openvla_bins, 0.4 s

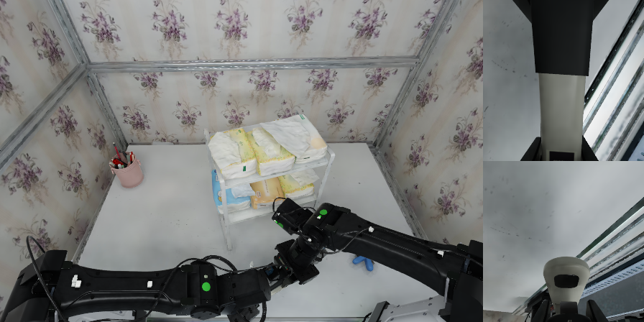R 106 304 662, -34 78 52, 49 62 -61, 29. L 18 348 639, 37 46 81, 50 63 -59, 26. Camera 807, -1 -69 -73

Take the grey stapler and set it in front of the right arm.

127 128 128 129 128 128 0 128 128 128 128 128 128 140
